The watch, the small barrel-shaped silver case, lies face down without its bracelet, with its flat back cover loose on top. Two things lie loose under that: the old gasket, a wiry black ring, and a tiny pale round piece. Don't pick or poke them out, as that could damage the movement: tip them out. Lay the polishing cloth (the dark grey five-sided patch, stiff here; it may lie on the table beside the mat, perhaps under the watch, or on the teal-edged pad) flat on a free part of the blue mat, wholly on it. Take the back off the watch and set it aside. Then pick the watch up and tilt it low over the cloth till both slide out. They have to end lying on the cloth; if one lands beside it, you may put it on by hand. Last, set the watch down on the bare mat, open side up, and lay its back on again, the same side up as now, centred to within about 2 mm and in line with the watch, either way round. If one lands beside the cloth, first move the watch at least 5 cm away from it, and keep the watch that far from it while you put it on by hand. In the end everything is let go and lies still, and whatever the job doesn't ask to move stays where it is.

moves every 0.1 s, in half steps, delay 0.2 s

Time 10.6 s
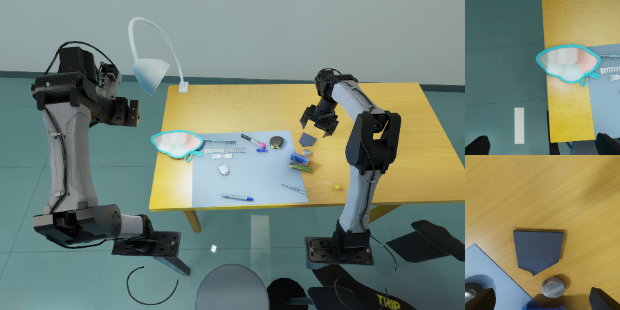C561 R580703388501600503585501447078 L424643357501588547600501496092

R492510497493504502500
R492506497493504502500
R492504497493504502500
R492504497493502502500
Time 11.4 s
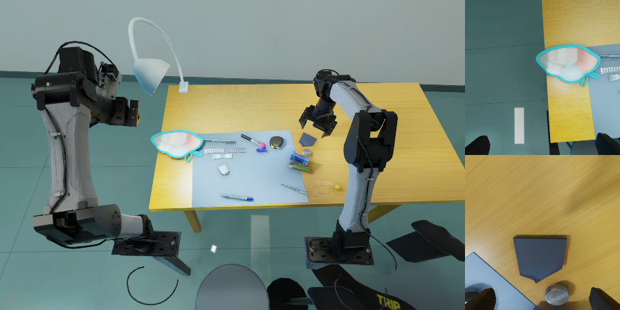C561 R580705390501600502583500445078 L424643357501588547600501496092

R495502491
R495500494
R498498496
hold
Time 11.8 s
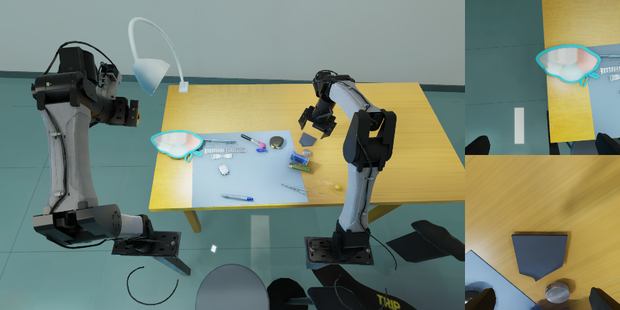C561 R579706389500600500583500444078 L424643357501588547600501496092

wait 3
R500510500
R499520502
R497526500
R497530500
R497536500
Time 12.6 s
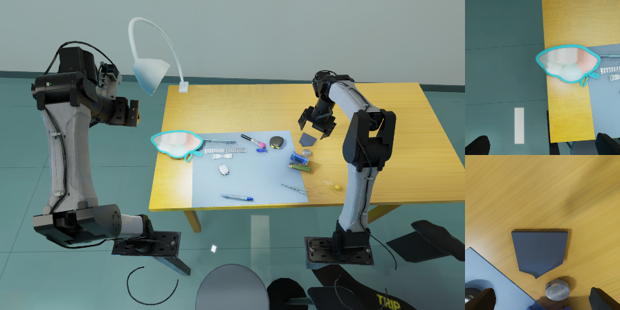C561 R579706388500600499583499444078 L424643357501588547600501496092

R497538500
R497538500
R497536500
R497530500
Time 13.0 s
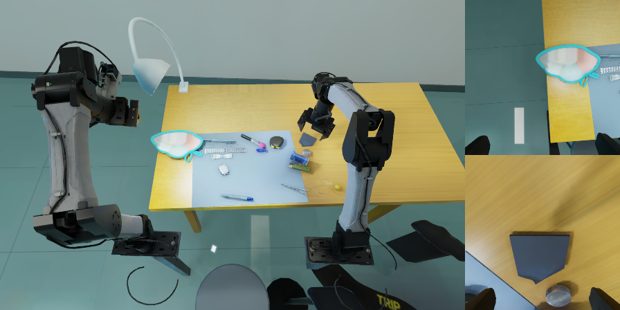C561 R579709388500600499583499444078 L424643357501588547600501496092

R497524500
R497520500
R497518500
R498518499
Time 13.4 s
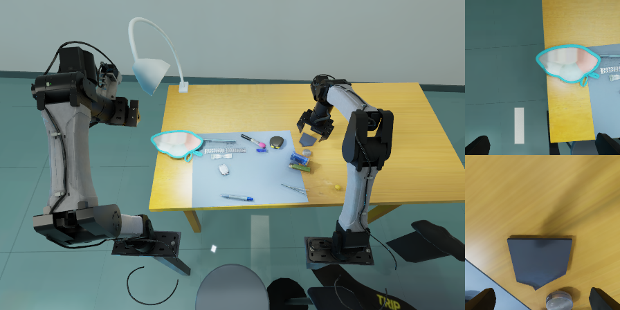C561 R579710388500600499583499444078 L424643357501588547600501496092

R498516499
R500510500
R499504502
hold
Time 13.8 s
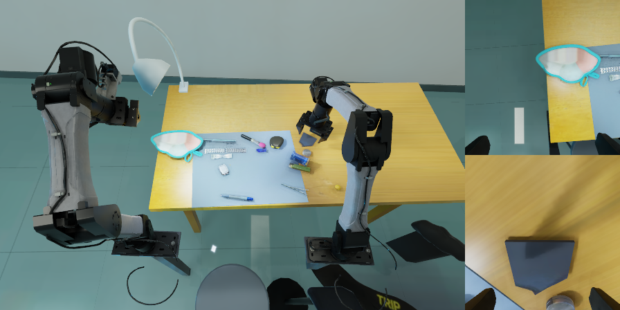C561 R578712388500600499583499444078 L424643357501588547600501496092

hold
hold
hold
hold
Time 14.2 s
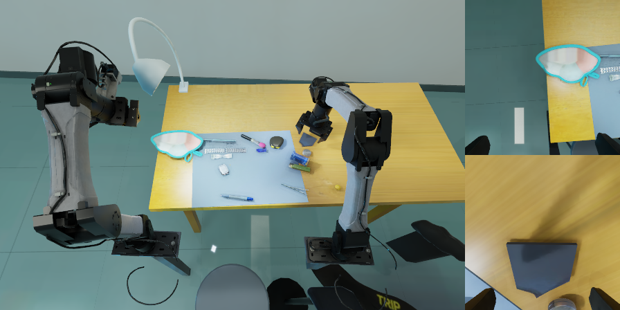C561 R578713388500600500583500444078 L424643357501588547600501496092

R504510501
R508520503
R511526506
R511522506
R511520506
R508516506
R508518506
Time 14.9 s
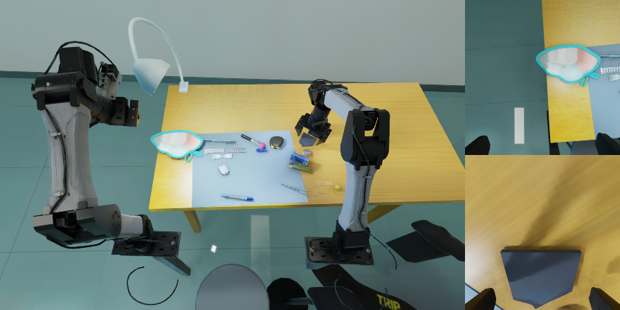C561 R578716388500600499583499444078 L424643357501588547600501496092

R508518503
R508518503
R508516503
R508510506
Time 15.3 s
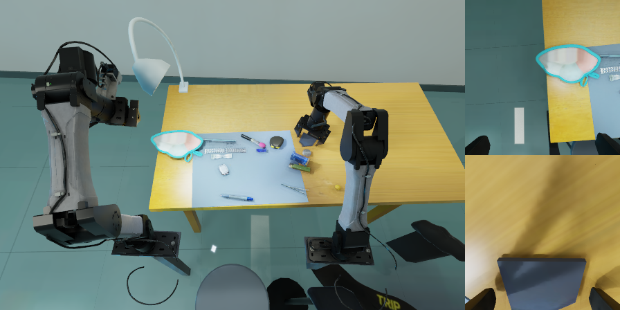C561 R578719388500600499583499444078 L424643357501588547600501496092

R509506505
R509506505
R509506505
R508506503
R508506503
R506506505
R506506502
R506506499
R506506499
R504506501
R504506501
R504506501
R506506499
R506506499
R504506501
R504504501
R504504501
R504504501500500500473
R504504501500500500473
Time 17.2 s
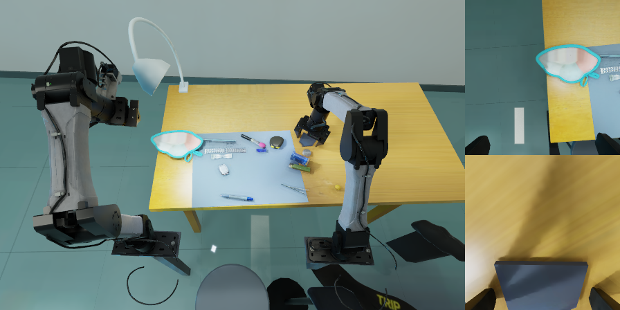C561 R578719388500600499583499444078 L424643357501588547600501496092

R503504500500500500485
R500504500500498500493
R500502500500500500494
R500504500500500500494
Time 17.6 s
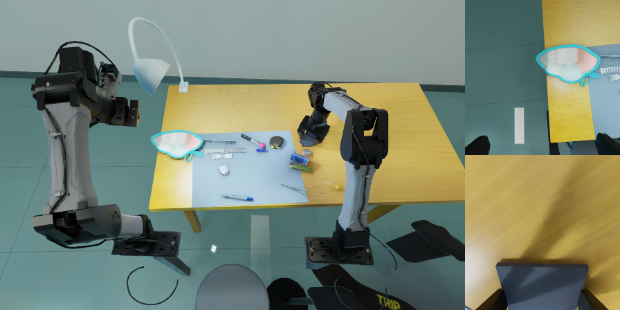C561 R579719388500600499583499444057 L424643357501588547600501496092

R500494500500500500504
R500486500
R500464500
R500444500
R499416504
R500390503
R501386498
R500390487
R500414480
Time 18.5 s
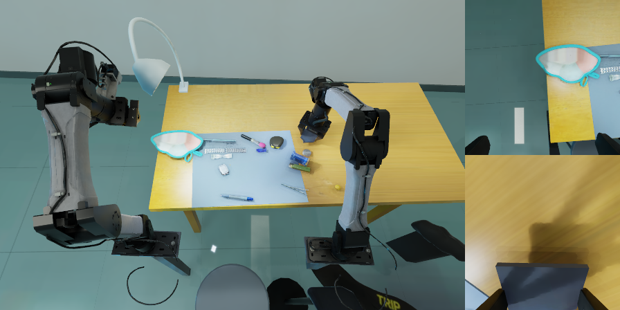C561 R579713391500600501583500445057 L424643357501588547600501496092

R500430480
R501440483
R500442487
R500442493
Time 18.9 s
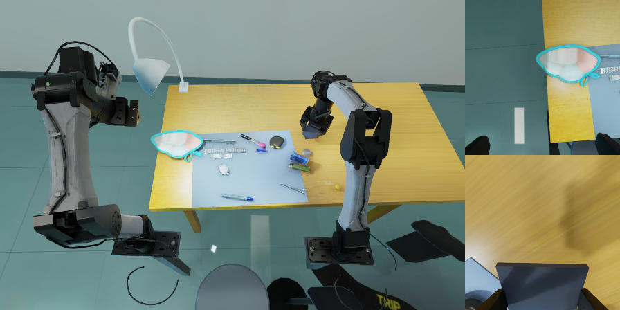C561 R579708390500600498583499445057 L424643357501588547600501496092

R499442494
R501446496
R499456494
R500466497
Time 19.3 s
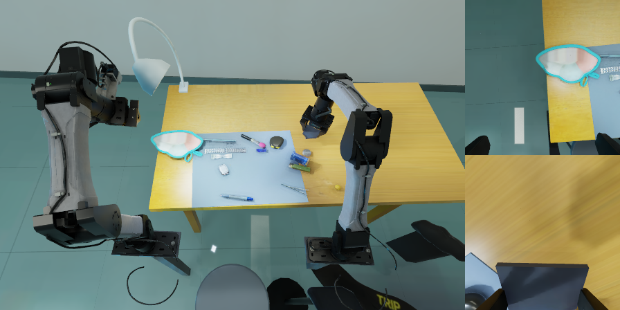C561 R579706390500600497583498445057 L424643357501588547600501496092

R500480500
R500496500
R498506499
R500506500
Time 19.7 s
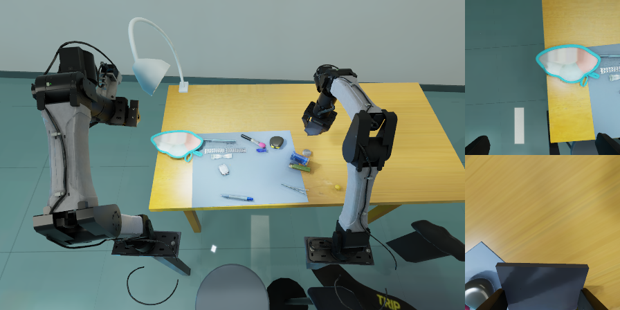C561 R579700389500600500583499445057 L424643357501588547600501496092

R500506500
R500506500
R500506500
R500506500
R500506500
R500506500
R500506500
R485504491500494500500
R468504483500486500500
R445500470500482500500
R423490469504478501500
R424486474507478500500
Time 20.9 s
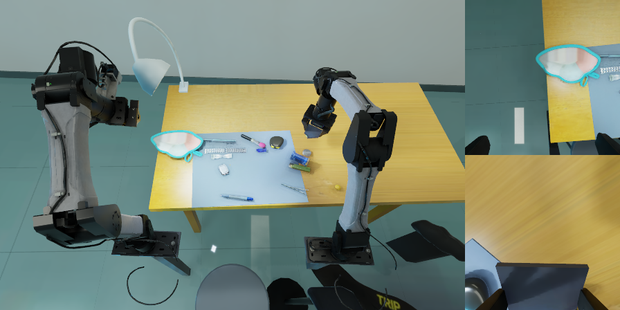C561 R578703386501600496584497446057 L424643357501588547600501496092

R424488474507480500500
R426492471507484500500
R431496472504486501500
R424496467504486501500
